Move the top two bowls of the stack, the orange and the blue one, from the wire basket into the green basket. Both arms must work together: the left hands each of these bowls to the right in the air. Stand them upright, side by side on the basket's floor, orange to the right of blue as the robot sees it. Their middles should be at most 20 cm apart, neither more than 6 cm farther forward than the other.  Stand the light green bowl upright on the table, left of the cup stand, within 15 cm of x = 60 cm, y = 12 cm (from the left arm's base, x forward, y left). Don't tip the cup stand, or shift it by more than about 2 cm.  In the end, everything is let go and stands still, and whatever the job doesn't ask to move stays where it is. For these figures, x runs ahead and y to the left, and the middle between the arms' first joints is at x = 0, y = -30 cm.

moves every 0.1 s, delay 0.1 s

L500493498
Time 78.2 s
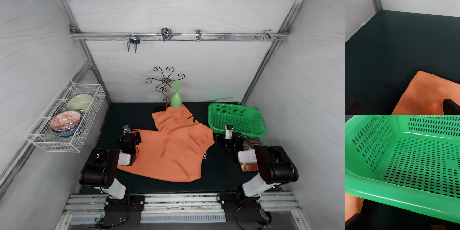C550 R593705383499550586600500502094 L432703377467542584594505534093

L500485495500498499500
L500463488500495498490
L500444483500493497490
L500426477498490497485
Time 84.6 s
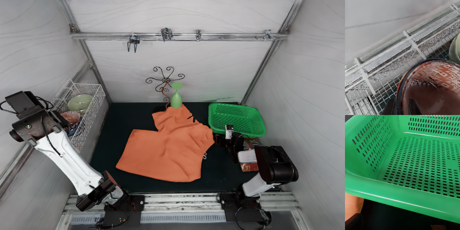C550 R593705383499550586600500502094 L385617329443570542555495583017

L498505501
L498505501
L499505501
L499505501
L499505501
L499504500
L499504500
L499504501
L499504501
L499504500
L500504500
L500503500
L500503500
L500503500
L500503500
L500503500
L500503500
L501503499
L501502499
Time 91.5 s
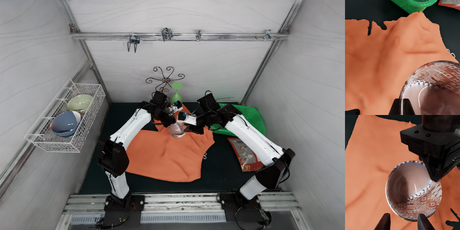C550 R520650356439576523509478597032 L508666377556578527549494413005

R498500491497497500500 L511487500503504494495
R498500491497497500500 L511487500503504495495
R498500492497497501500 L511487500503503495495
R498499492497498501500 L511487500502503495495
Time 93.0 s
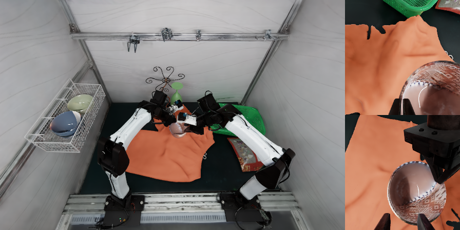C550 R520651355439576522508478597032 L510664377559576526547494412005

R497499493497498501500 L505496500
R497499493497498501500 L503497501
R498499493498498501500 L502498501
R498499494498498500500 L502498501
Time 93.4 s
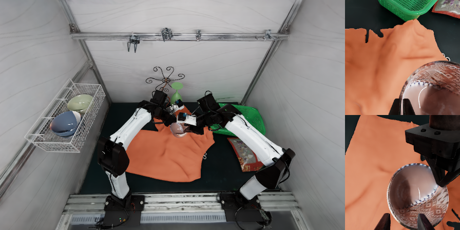C550 R520651355439576522508478597032 L511663376561575526546494411005

R498499494 L502498501
R495502492497497500500 L501498502
R493504490497496500500 L502498502
R485511486495494498500 L501498502
R480518482494492497500 L501498502
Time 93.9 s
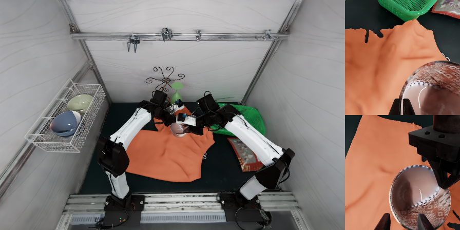C550 R518651353439576520506479597032 L511663376561575526545493411005

R480524485492493496500 L501498501
R485525489492495496500 L501498501
R492525495492497496500 L501498502
R495525497492498496500 L501498502
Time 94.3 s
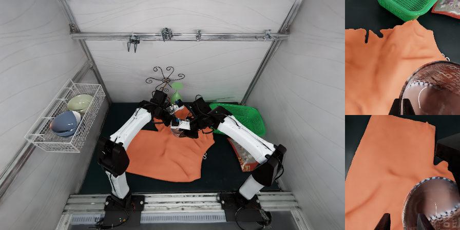C550 R513658351441580513500484599032 L511663376561575525545493411005

R497521497493498496500 L501498502
R498518496494499497500 L501498501
R499512495495499498468 L501498501
R500508494496499499468 L501499501
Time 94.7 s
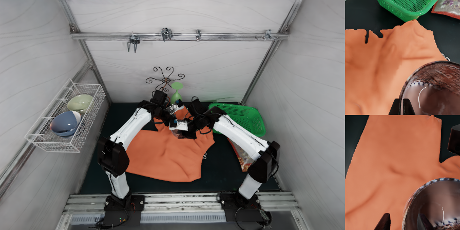C550 R512662352443582511499487599012 L511663376561575525545493411005

R500507494496498499489 L501499501
R499507492496497499495 L500498503
R499507492496497499495 L501498503
R499507492496497499495 L500498503
R500507492496497499495 L500498503
R500507492496497499495 L500498503
R500507492496498499495 L500498503502499500517
R499507492496497499495 L500498503502499500517
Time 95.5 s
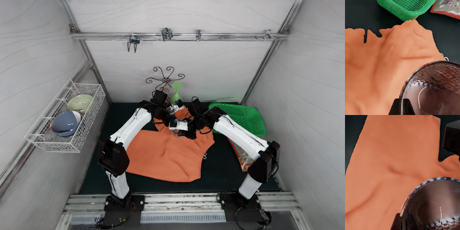C550 R512662352443582511500487599006 L511663376561575525545493411008

R499507493496497499495 L500498503502499500514
R498501495498498500495 L498502500
R498497497 L497504498
R497495497 L497505498
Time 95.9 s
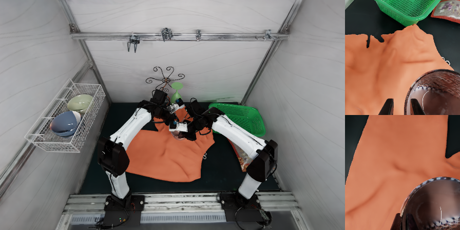C550 R513665351446584507499491600006 L512662378563573527545495411022

R497495498 L495500497498499502500
R497494498 L494496496498499502500
R497494498 L487483493498497503500
R497494498 L479476490497496503500
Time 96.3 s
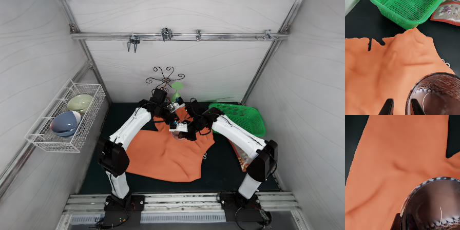C550 R513665351446584507499491600006 L512658378564571529544496410022

R504494502501501502495 L457468481497485503500
R510494505501503503495 L438465472497475503500
R530493516501509503495 L420462463497465503500
R548490525503515503495 L413460461498459503500
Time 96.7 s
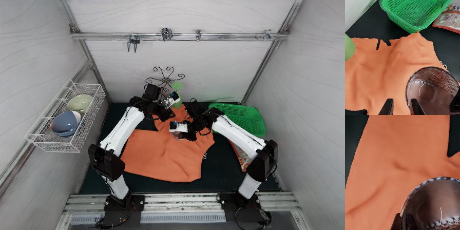C550 R515668351447585505501494600006 L501643372561569540557497418022

R567483537506522504495 L411467464497456504500
R575477541508525504495 L411477467495455504500
R577477543509526504495 L410483469493454504500
R577481544509526503495 L409479468494453503500
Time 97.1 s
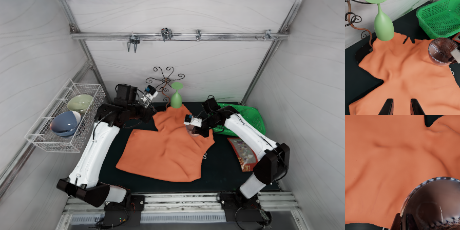C550 R542666366451584523532493595006 L474624360539564566587498450022

R578486543508525502495 L408475465495453503500
R578487542507525501495 L409475461496454502500
R578486543508525501495 L409484459494454502500
R577487544508525500495 L411492458493454501500
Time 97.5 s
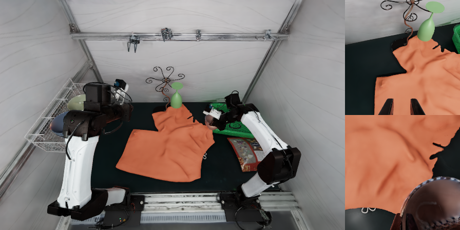C550 R566666377459584536555492583006 L452611352513560579599497486022

R578487548508525500495 L412501457492455501500
R579488552508526500495 L415505456492456500500
R582488552508527499495 L417511456493458499500
R583487551508528498495 L421513456494459498500
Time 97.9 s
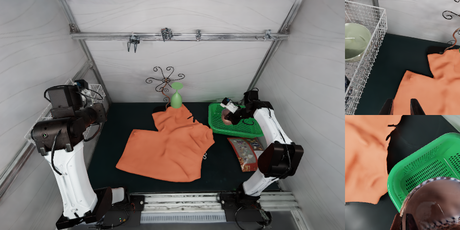C550 R592666391470583547576491565006 L424606341477560577595495532022

R579490548508527498495 L426516458495462497500
R575494545508526498495 L431518461496465496500
R560508536507521498495 L441517468496470496500
R548518530506518497495 L449513475497475498500
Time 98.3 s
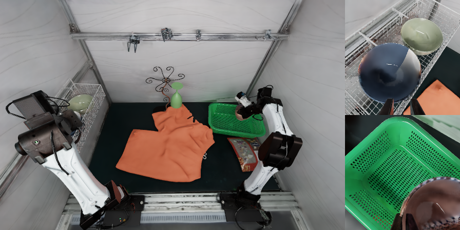C550 R614669404483582555589490543006 L400608328449561560572493569022

R533529522506513497495 L463510484498482499500
R525539517506509497495 L472511488498486498500
R519542514505507498495 L482510491497490498500
R518537516506506497495 L488510493497493498500
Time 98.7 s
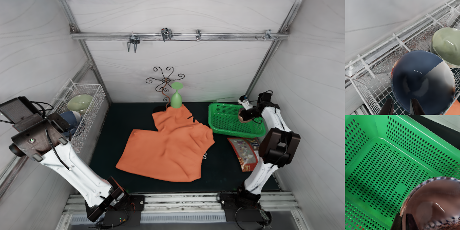C550 R619684406487583555593491537006 L393609325442561554563492577022

R519525517508506496495 L491510494497494499500
R518516517509505495495 L492509493497494499500
R517507515509505496495 L493510493496495499500
R516502514508504496495 L494508492496495499500
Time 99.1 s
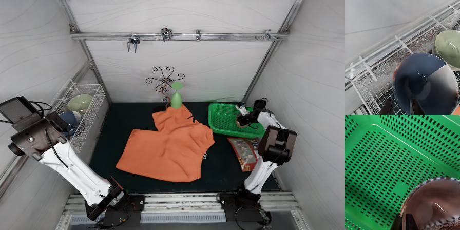C550 R621694407488582556593490535006 L392609325442561554563491577022

R515497512507504497495 L494509492496495499500
R514495510506504497495 L494509492496495499500
R512495508505504497495 L494509492496495499500
R511496506504504497495 L494509492496495499500
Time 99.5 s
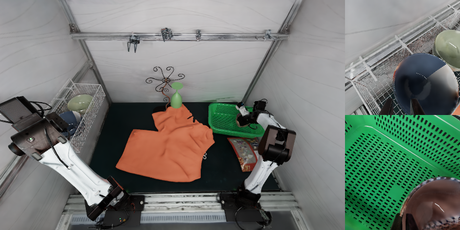C550 R622695409489581558593488534006 L392609325442561554563491577022

R511496505503503498495 L494509492496495499500
R511495505503503498495 L495508493497495499500
R511495506503503498495 L497505494498496499500
R510495506503503498495 L499502495499497500500
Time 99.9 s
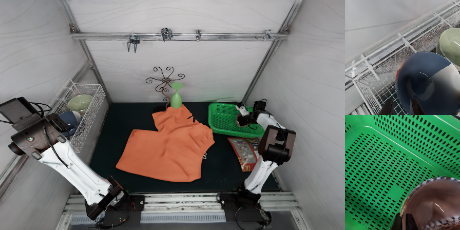C550 R622695409489581558593488534006 L391611324442563552561492579022

R510495506503503498495 L500501495
R510494506503503498495 L500501496
R510494506504503498495 L500500496
R510494506504503498495 L500500497
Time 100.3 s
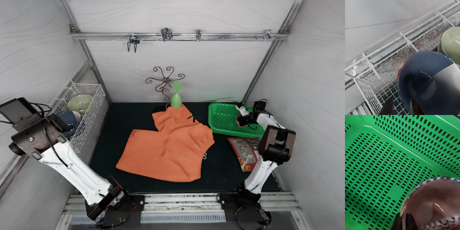C550 R622695409489581558593488534006 L391611324442563551561492579022

R510494506504503498495 L500500497
R510494506503503498495 L499500497
R510494506503503498495 L500500497
R510494505503503498495 L500500497
R509494505503503498495 L500500497
R509495505503503498495 L500500497
R508495505503503498495 L500500497
R508495505503502497495 L500500497
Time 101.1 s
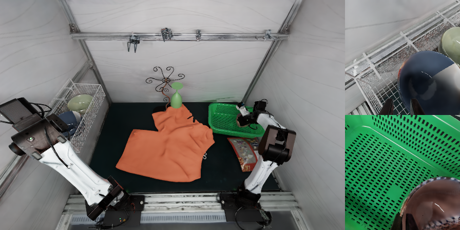C550 R623695409490580559594488533006 L391611324441563551560492579022

R508495505503502497495 L500500498
R508495504503502498495
R508495504503502498495
R508495504503502498495
R507496504502502498495
R508500504501502498495 L496503503499500499500
R509505505 L492505505498500498500
R511509506500503499495 L484511512496500496500
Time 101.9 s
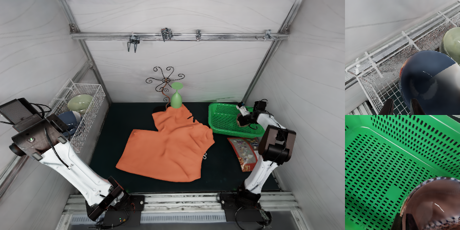C550 R623695409490580559594488533006 L390611323441563550560493580022

R512512507499503499495 L476517517495500493500
R513511507499503499495 L479521516494500493500
R513508508500503499495 L486522512494501493500
R513505508501503498495 L496521507495501494500
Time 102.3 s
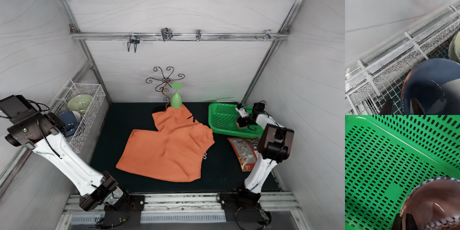C550 R624700410489582556594490532006 L384618328445570546559493581022

R512507506500503499495 L499522505495501494500
R511507505499503499495 L499519505496501495500
R510508503498503499495 L498511504497501496500
R509508502498503499521 L499504504499501498478
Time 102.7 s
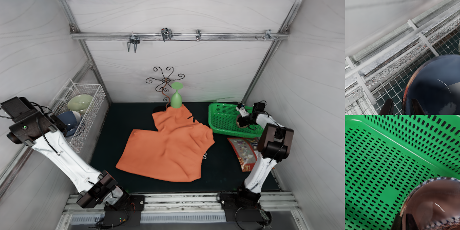C550 R625700411490581557594489532006 L383623328449575543558493581022

R508508500498503499521 L499503504499501499478
R508508500498503499516 L500502503499501499493
R508505500498503499500 L501502503499502499494
R508504500498503499500 L501502503499502499494
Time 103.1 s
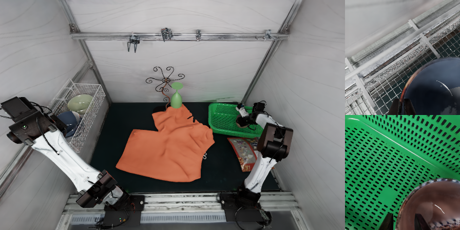C550 R625701411490581557594489532026 L383623328449575543558493581007

R507505499498502499500 L501502503
R507504499 L501502503
R507504499 L501502503
R507499499 L500496502500501501494
R507495499 L500491501501501502494
R507482499 L500475500505500507494
R506471498498502500500 L500459498509500511494
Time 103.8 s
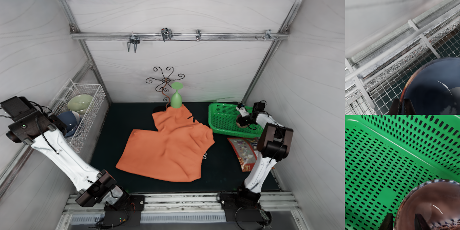C550 R626700412490581558594489532026 L383623329450575542558493581007

R503458495 L503441496513500517494
R498449491498500500500 L505431495516500520494
R484441481498496500500 L519439500513506518494
R470434473499491500500 L531448507510512515494
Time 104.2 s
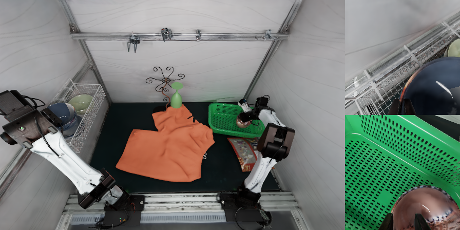C550 R626689413490581557594489532026 L384605327438559551559493580007

R455435465499487500500 L553469520504523509494
R442441463500482500500 L569485529498531505494
R432456458500479501500 L578502532494536502494
R429469455499477501500 L578511529492535501494
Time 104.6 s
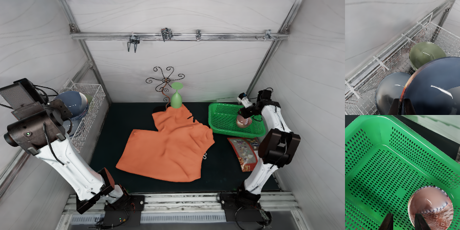C550 R612670405483580558588486545026 L405597337454554570583497556007

R427480451499476502500 L574524526491533501494
R425486450498475502500 L572529524493531503494
R425487450499475501500 L569533523496530503494
R426485451500475501500 L566527527502529503494
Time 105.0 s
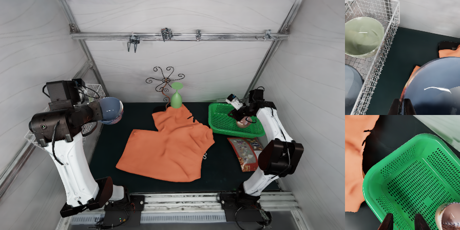C550 R587664392469579553574485566026 L432613345486569571598502517007

R428485451500475501500 L564525532505529502494
R429485451500475501500 L566525537506530501494
R430487451500476501500 L569526539506531499494
R431488450499476500500 L573526539505532498494
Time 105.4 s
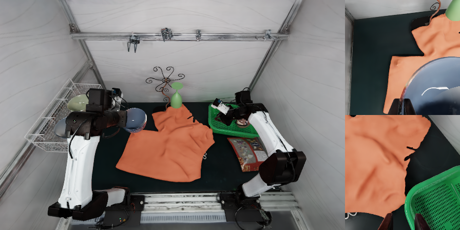C550 R562658380455577545553483583026 L453629353507575566599505484007

R433488450499477500500 L577527538504534496494
R434487451500477500500 L580530539503536495494
R437484453501478500500 L581533538501537495494
R439480456502479500500 L583533536501538495494
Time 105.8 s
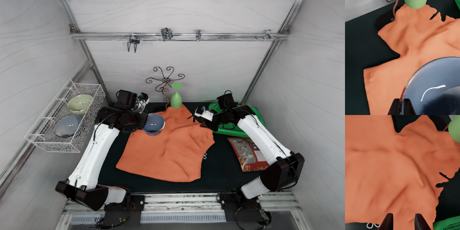C550 R538657364444577530527483595026 L475645364528579554587502452007

R448480464502483500500 L584532533501538494494
R457486471501486499500 L583531530500538493494
R473497481499492498500 L573523525501534493494
R484503487497495497500 L564512522502530492494
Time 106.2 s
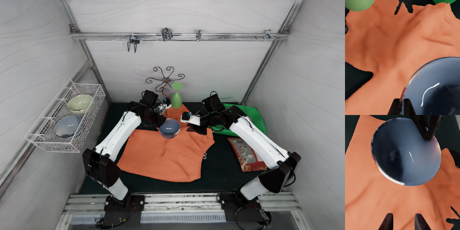C550 R520650353436574522508478597026 L497663374543584533566496425007

R495503493497499497500 L548498513504523491494
R500501497498501497500 L536491507504518491494
R502501498498501497500 L523487500503512492494
R503501498498501497500 L516485498502508493494
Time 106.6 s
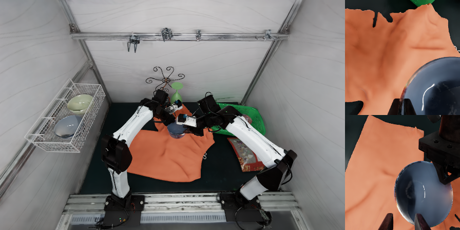C550 R518650352436574520506479598026 L507667379550582526552495415007

R502501498498501498500 L512486497502505494494
R502502498499501498500 L511487497501504494494
R502502497499501498500 L511488497501504495494
R502502498499501498500 L511488497501504495494
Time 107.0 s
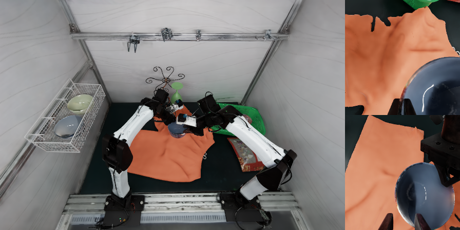C550 R518650352436574520506479598026 L508667379551582526551495414007

R503502498499501498500 L511488497501504495494
R503503498499501498500 L510489496500504495494
R502503498499501498500 L509490496500504495494
R503503498498501498500 L508491496500503495494
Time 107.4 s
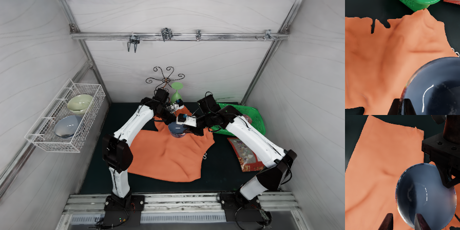C550 R518650352436574520506479598026 L509665380553581526549495413007

R503502498499501498500 L506494496500502496494
R502502498499501498500 L506494496500502496494
R502503498499501498500 L506494497500502497494
R503503498499501498500 L506494497500502497494
R503502498499501498500 L506494497500502497494
R502502498499501498500 L505494497500502497494
R503503498499501498500 L505494497500502497494
R503503498499501498500 L505494497500502497494
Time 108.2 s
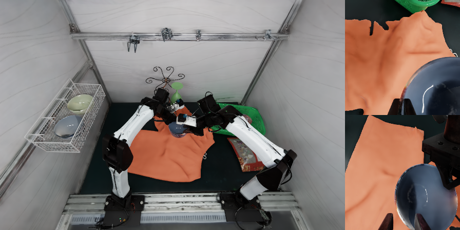C550 R518650352436574520506479598026 L509665379553581525549495413007

R502502498499501498500 L504494497500502497494
R503502498498501498500 L504494498500502497494
R503502498499501498500 L504494498500501497494
R503502498499501498500 L504495498
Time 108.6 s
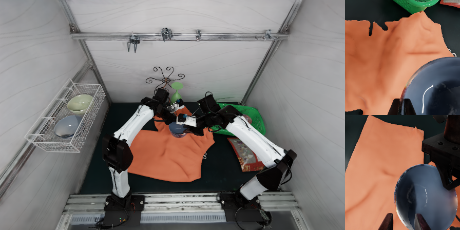C550 R518650352436574520506479598026 L509665379554580525548494413007

R502503498498501498500 L504495498
R502502498499501498500 L504495498
R503502498499501498500 L504495498
R500506497498501497500 L504495498
R497509496497500496500 L503495499
R490517495495498495500 L502495499
R485525495493497494500 L501496500
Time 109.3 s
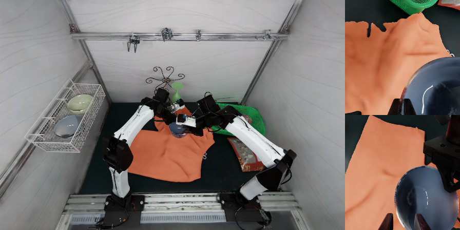C550 R517651352437575518504480598026 L510665379555580524547493412007

R486529497492498493500 L501496500
R490527498493499493500 L500496500
R495522500494500494500 L500496500
R498520501495501495500 L500496500
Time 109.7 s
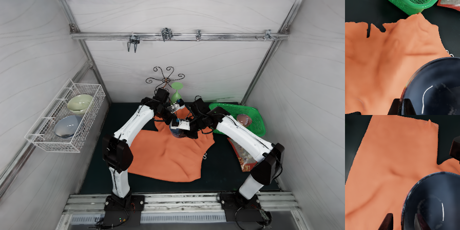C550 R512661351441580510500487599026 L510665379555580524547493412007

R500516501495501495500 L500496500
R501514500496501496500 L500496500
R501510500497501496474 L500496500
R502506499498501497474 L500497500
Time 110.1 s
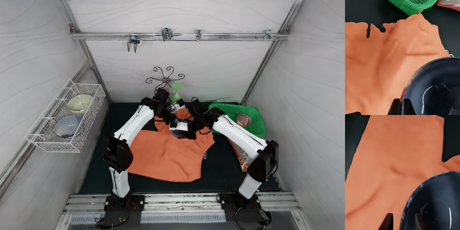C550 R512664352442581508499489599010 L511665378556580523547493412007

R503505498497502497491 L499497501
R503504499497503497493 L498498501
R504504499497503497493 L498498501
R504504499497503497493 L497498501
R504504499497503497493 L497498501
R504504499497503497493 L498498501
R504504499497503497493 L498498501500499500516
R504504499497503497493 L497498501500499500516
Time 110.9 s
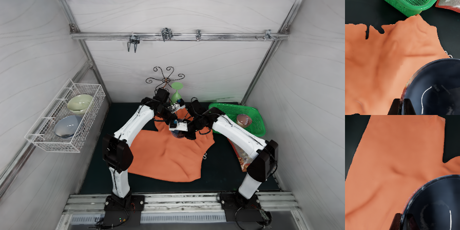C550 R512664352443582508498490599008 L511664378557579523546493412009

R503504499498502498493 L497498501501499501512
R500498501 L496500501
R498493502503499502493 L495501500
R498493502503498502493 L495502500
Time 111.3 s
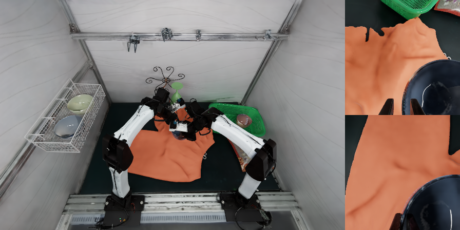C550 R513667351447584505502495600008 L512663379558578524546493412021

R498493502503498503493 L494497500
R497492502504498503493 L493492499
R496492502504498503493 L487479498500498502500
R496492502504498503493 L480473496498496503500
